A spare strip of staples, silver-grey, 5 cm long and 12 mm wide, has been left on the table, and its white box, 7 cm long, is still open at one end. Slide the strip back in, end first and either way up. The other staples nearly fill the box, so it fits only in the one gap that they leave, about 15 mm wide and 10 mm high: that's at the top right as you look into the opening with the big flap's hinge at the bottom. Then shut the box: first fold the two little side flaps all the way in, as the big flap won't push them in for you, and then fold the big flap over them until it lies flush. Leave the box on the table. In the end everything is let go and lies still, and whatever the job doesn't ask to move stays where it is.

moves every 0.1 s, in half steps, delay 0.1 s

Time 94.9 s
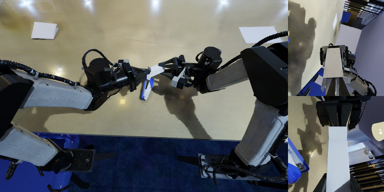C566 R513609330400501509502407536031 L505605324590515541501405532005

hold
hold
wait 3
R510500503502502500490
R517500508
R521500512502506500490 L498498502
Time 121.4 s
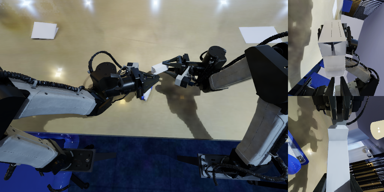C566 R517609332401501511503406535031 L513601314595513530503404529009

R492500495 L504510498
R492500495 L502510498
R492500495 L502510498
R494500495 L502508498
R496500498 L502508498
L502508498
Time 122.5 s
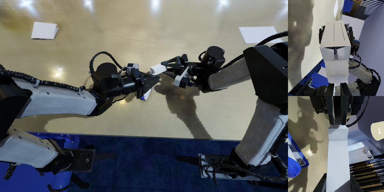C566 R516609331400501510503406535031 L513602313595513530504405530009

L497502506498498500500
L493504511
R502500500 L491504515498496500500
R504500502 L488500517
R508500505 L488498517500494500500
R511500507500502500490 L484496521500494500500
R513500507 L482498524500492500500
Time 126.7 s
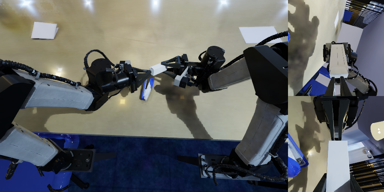C566 R516609331400500510503406535031 L506606323591516538503406533009

R487500491
R489500493
R491500493
R491500493
R491500493
R491500493
R491500493
R493500493
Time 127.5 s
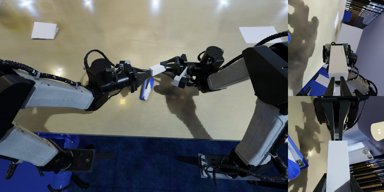C566 R515609331400501510503406535031 L506606323591516539503406533009

R493500491
R493500491
R495500491
R495500491
R495500491
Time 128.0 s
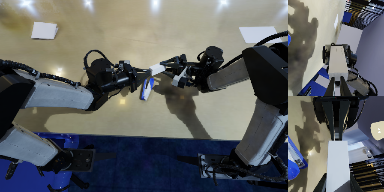C566 R515609331401501511503406535031 L505606324590516540502406533009

R497500492
R497500492
R497500494
R497498494
R497498494
R497498494
R497498494
R497498494
R499498494
R499498494
R499498494
R499498494
R499498494 L481492490
R498498496 L462486482
R498498496 L440472472
R506496505 L427456469
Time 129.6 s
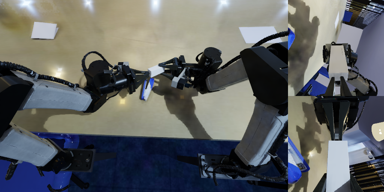C566 R512610329400501507502407536031 L503606322590516539502406534009

R518496518502506500490 L428450471
R527498531498514498490 L431452461498506502540
R525500531494516495490 L434464456493508505540
R522502526493514493490 L438474454491508507522
R518508518483514488490 L462492460491510509500
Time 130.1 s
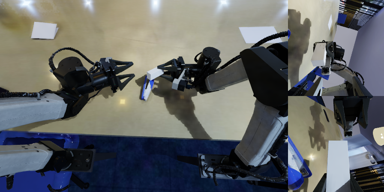C566 R512609327400501502500407536031 L488593319589511544497405530048

R521518514475514484490 L483514468491510509500
R523526510468514479490 L494530475489510509500
R525536510462516474490 L496526480491506507500
R527542511458516472490 L494522483493506507500
R529544511457516470490 L494520483495504508500
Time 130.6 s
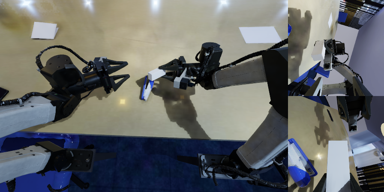C566 R514609325400509502493412547031 L485591316590513541499405531049

R531546507455516466490 L495514487497504506500
R532548501451516463490 L497506490
R535550495449514461490 L498500496
R535550489448514459490
R538550485448512459490
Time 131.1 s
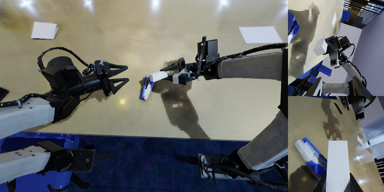C566 R516614325403526502482427566031 L485593314591516539502406533049

R538550482446512459490
R540550480444510458490
R540556478442510458490
R542562476440508458490
R543574470436508458490
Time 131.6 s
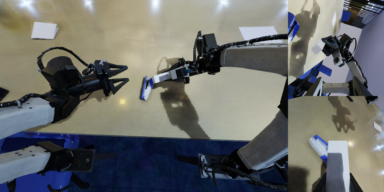C566 R520616323410544498473450582031 L485593314591516539503406533049

R543578466434508456490
R544576464436508456490
R541576466441508460490
R537574465445508465490
R533568467451506471490
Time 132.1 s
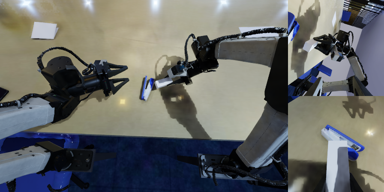C566 R524625321420559487469478592031 L485593314591516539503406533049

R529560471458506474490
R524546476466504479490
R522540478471504483490
R520540482475504486490
R518544482477504488490
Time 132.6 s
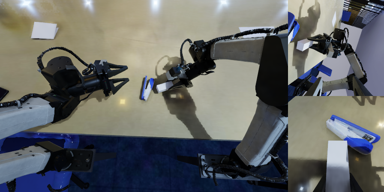C566 R526630319425563481469492595031 L485593314591516539503406533049

R518542482479502488490
R518542484481502490490
R518540484481502490490
R518540484483502490490
R515538485483502490490
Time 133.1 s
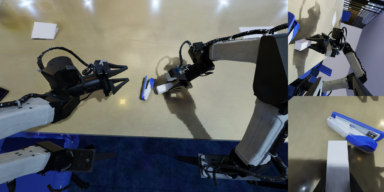C566 R526632319425563479469494595031 L485593314591516539503406533049

R515536485485502491490
R515536485485502491490
R515534485485502491490
R516534483483502490490
R518534484483502490490
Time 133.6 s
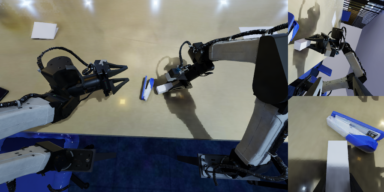C566 R526633319425563479469495595031 L485593314591516539502406533049

R515530485485502491490
R513516489489502493490
R509502491492502497490
R507500493494502497490
R505500494
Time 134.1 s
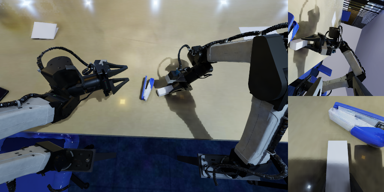C566 R527637317427565476470500595031 L485593314591516539502406533049

R502500496
hold
R500500496498500500519
R500500498498500500519
R500500498498500500514
